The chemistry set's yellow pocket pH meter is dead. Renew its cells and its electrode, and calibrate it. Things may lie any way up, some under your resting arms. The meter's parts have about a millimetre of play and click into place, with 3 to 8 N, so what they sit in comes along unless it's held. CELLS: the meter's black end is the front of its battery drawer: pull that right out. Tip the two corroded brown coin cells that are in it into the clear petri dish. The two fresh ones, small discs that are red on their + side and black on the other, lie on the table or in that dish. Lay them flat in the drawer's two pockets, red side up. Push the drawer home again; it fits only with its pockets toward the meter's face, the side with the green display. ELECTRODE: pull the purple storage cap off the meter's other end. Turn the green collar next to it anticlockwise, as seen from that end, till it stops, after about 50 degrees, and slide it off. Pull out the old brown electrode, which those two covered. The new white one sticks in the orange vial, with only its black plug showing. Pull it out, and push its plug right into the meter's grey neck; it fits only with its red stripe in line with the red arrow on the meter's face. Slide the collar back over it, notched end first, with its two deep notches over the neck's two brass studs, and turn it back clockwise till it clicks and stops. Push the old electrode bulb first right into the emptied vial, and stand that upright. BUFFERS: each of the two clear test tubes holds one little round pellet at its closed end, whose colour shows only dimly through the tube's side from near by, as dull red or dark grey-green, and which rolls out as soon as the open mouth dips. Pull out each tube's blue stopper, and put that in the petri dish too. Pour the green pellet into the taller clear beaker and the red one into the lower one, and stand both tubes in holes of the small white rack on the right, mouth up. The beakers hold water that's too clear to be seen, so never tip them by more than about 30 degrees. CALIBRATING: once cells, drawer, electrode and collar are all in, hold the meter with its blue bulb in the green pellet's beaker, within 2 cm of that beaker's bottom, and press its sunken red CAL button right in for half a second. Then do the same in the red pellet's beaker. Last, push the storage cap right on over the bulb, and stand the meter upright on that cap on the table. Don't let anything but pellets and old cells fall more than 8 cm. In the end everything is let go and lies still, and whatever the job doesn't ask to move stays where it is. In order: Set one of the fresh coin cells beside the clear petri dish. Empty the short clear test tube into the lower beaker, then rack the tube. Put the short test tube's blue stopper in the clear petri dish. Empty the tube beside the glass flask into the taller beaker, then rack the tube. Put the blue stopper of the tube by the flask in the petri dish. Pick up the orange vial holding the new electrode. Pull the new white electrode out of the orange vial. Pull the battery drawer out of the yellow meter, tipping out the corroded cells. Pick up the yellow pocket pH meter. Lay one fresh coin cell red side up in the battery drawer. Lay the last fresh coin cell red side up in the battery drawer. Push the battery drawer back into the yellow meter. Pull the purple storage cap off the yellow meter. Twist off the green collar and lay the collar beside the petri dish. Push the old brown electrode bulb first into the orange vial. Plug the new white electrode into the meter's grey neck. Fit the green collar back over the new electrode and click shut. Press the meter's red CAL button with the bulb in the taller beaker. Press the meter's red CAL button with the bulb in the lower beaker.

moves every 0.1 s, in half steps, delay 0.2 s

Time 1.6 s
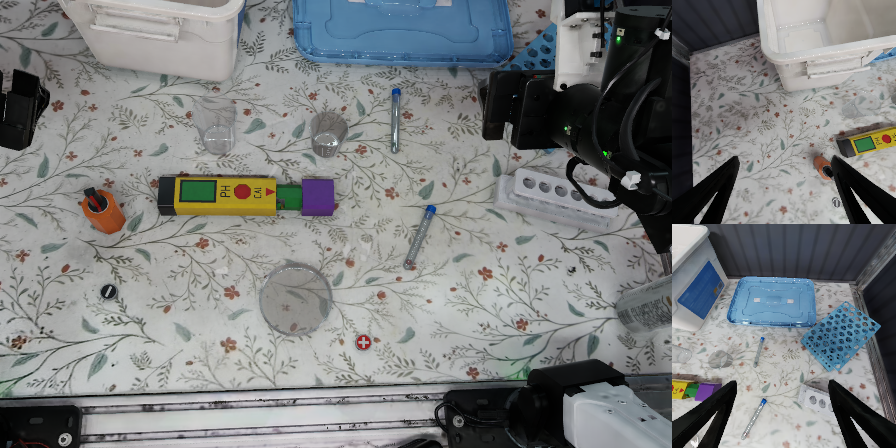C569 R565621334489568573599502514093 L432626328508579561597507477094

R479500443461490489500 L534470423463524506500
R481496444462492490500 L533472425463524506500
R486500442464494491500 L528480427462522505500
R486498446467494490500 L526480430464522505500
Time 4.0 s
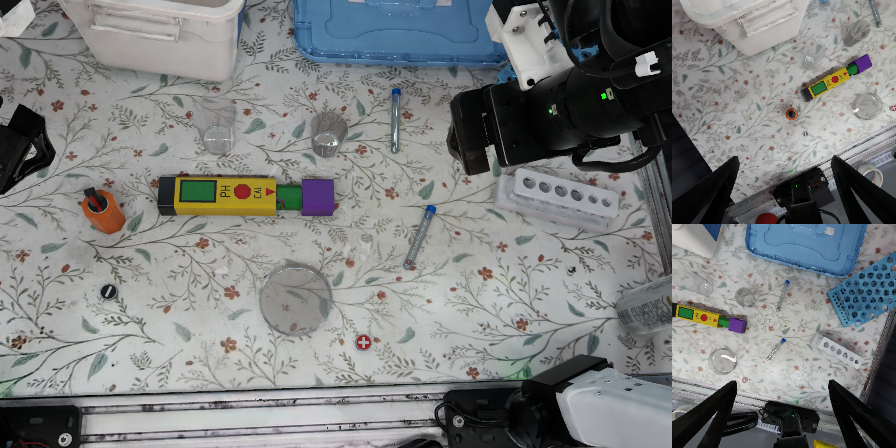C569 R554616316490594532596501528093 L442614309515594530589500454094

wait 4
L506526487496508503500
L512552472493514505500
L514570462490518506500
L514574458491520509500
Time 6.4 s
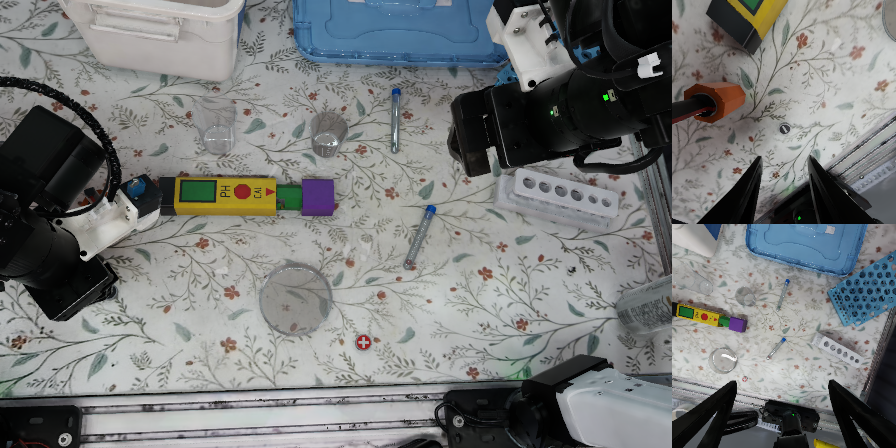C569 R554616316489594532596501529093 L452658289510599506567498426046

L490532493499500506500
L489532490499500506500
L491530491499500506500
L490530493499500506500
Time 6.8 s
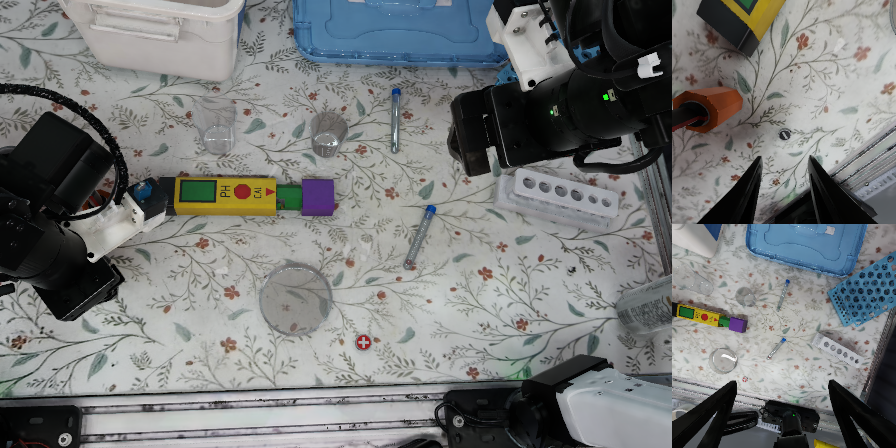C569 R554616316489594532596501529093 L453661289510599507567498425046

L490526493497498505500
L488520492497498505500
L488516492497498505500
L487514489497498505500
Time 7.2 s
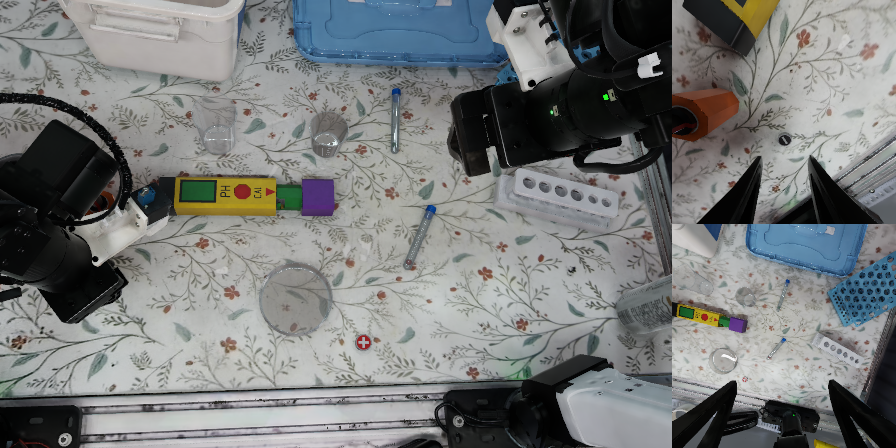C569 R554616316489594532596501529093 L453663289510599507566498425046

L486514488496498507500
L486514488496498507500
L487512489496498507500
L492508494
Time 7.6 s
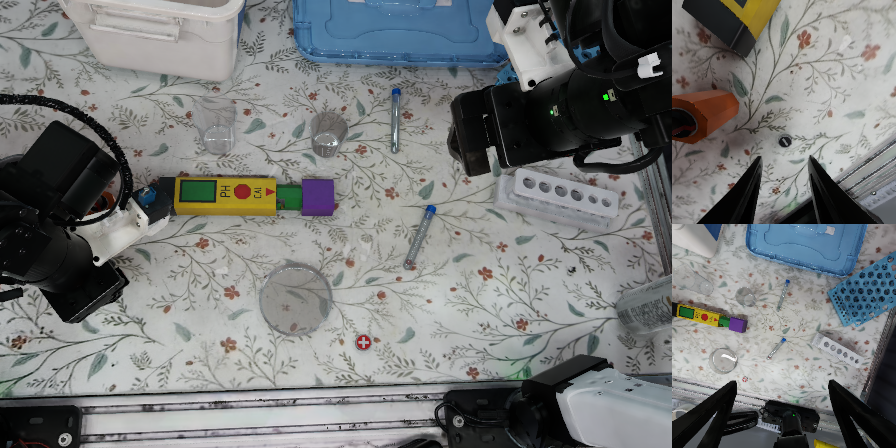C569 R554616316489594532596501529093 L453664289510599507566499425046

L496504496
hold
hold
hold
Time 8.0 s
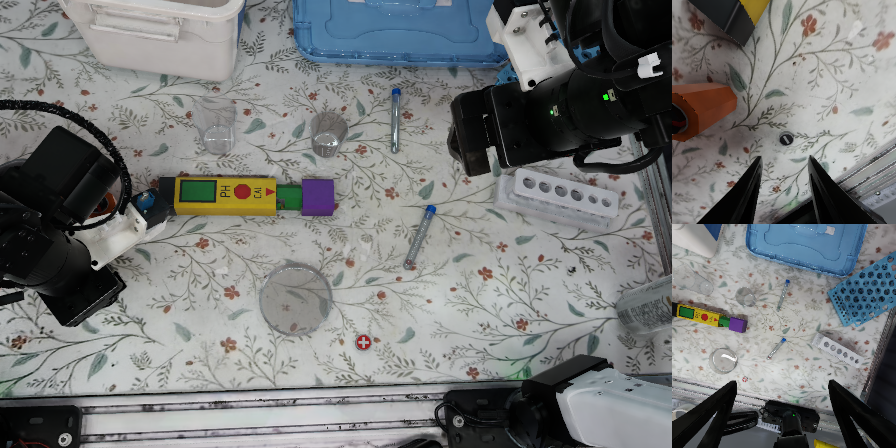C569 R554616316489594532596501529093 L452665289508599506567500425046

hold
L501512498
L501522498
L503528499
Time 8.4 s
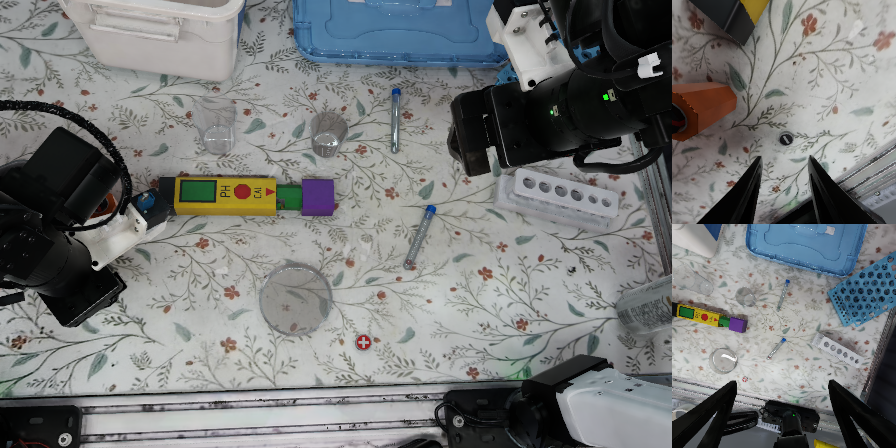C569 R554616316489594532596501529093 L452665288507600506567500426046

L506518505
L508514511504500496500
L509512513504500496500
L508516511
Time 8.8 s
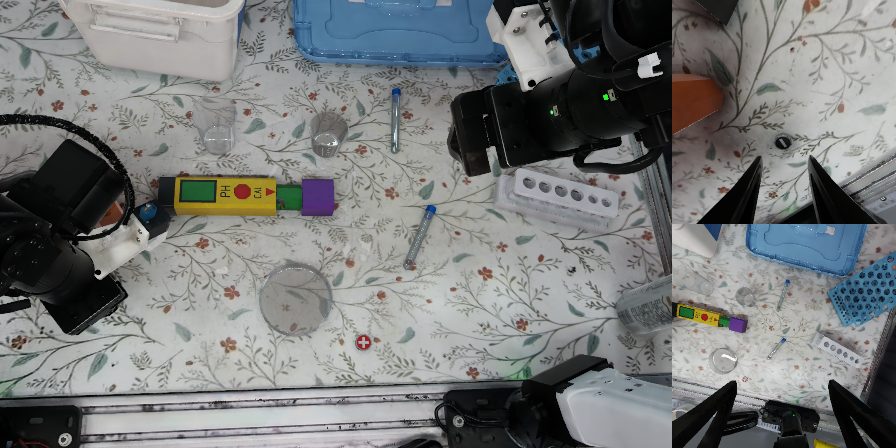C569 R554616316489594532596501529093 L451669287506600504567499426045

L506514510
L506514510
L506512510
L506508510
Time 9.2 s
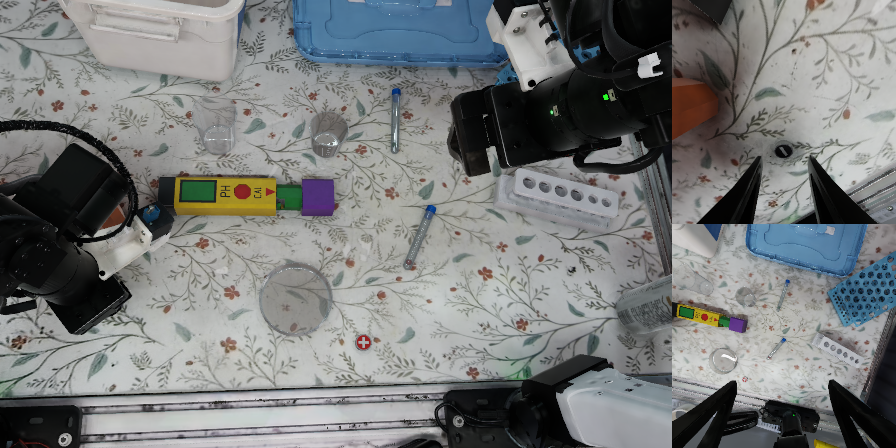C569 R554616316489594532596501529093 L452672287506600504567499425045

L506504510
L506500510
L505500507
L504500506
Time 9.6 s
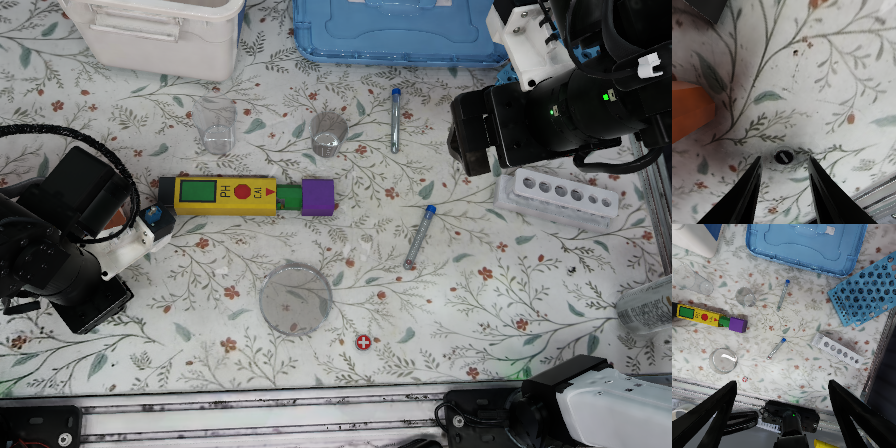C569 R554616316489594532596501529093 L452673288507600505567499425045

L504500506
L503500504
hold
hold
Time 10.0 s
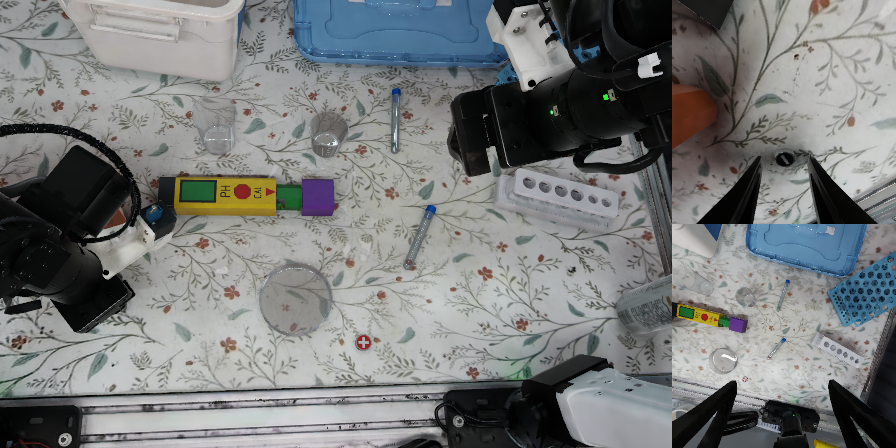C569 R554616316489594532596501529093 L452673288507600506567499425045

hold
hold
L500500500502500501460
L500500500502500501460
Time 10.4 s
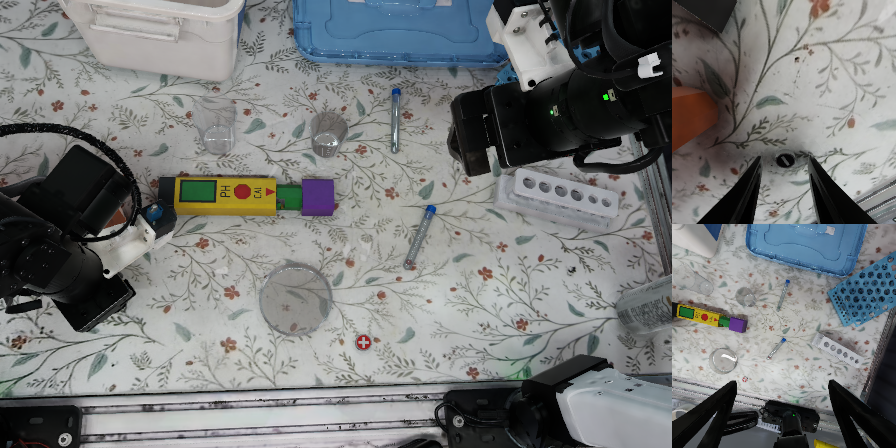C569 R554616316489594532596501529093 L452673289507600506567500425045

L500500500500500500477
L500500500500500500482
L500500500500500500482
L500500500500500500482
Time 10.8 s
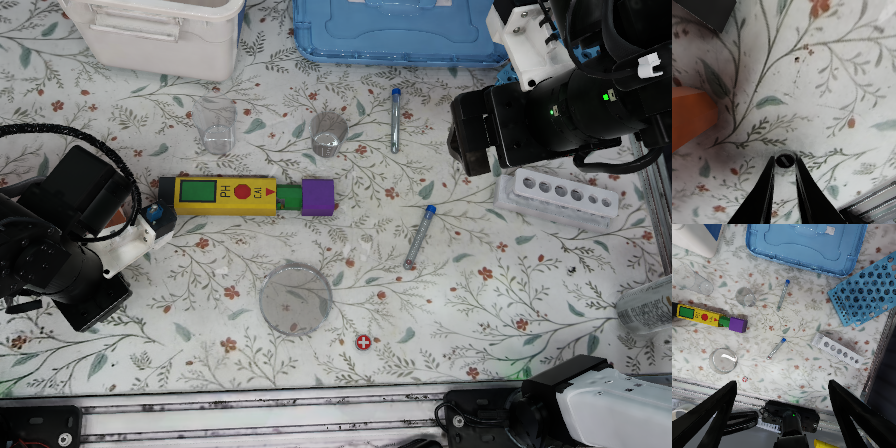C569 R554616316489594532596501529093 L452673289507600506567500425020

R487500494491502513500 L502476501502500496490
R475500488484504528500 L504454502
R462498481478504540500 L521436504505502480490
R457498479472506547500 L540428509508504466490
R452496476471506550500 L553430506509506455490
R449498472467504553500 L558432504509508451490
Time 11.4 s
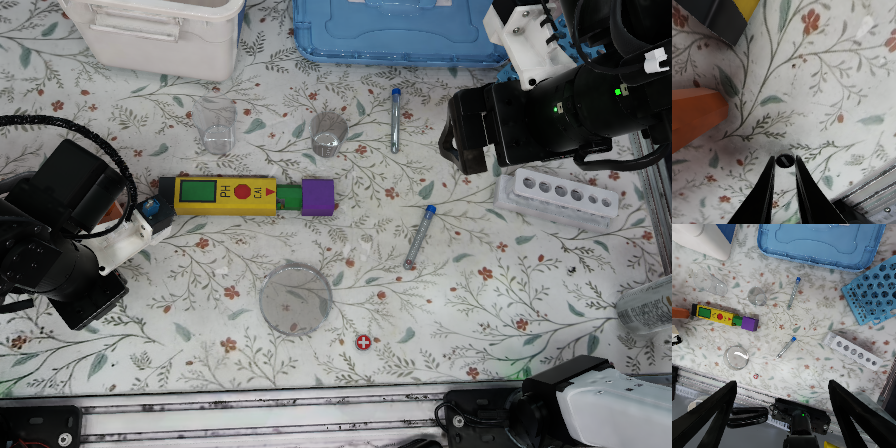C569 R551616314478594528595514528093 L454668289511599509567499425020

R446500469465504552500 L565430508511510447490
R446502469463502553500 L569428510513512446490
R445506466463502553500 L571426515516512445490
R446506469462504555500 L574422517518512442490
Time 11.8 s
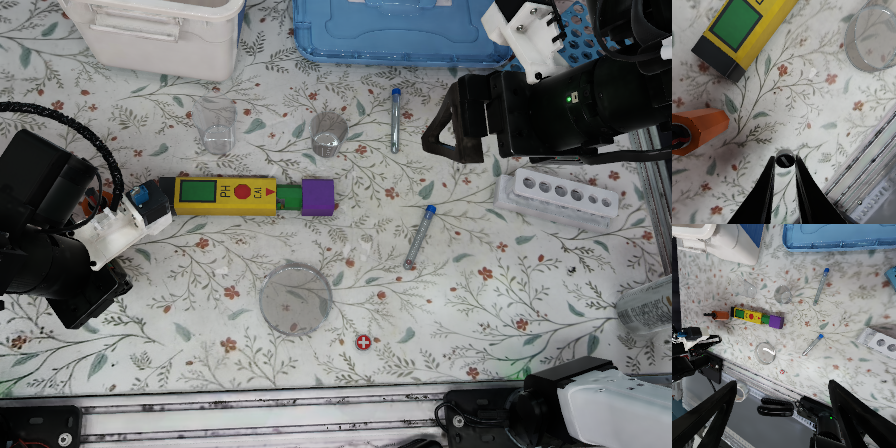C569 R544614312457588519589539522093 L460660289532594513564488424020

R445502471463504556500 L573422519518512442490
R444494472465504556500 L574422517519512440490
R445488475467504557500 L573422514519512440490
R446486473469504558500 L574420512519512440490
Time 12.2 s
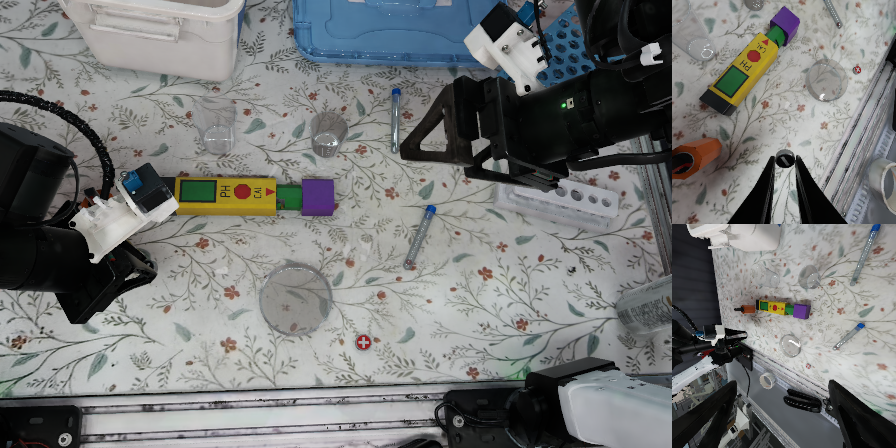C569 R537616307437578506578562512093 L469651291554582518557480421020

R446482473471502559500 L573414514520512438490
R446478473471502559500 L573410514520512438490
R447474476471502559500 L573406514522512437490
R449474477471502559500 L573400514523512436490
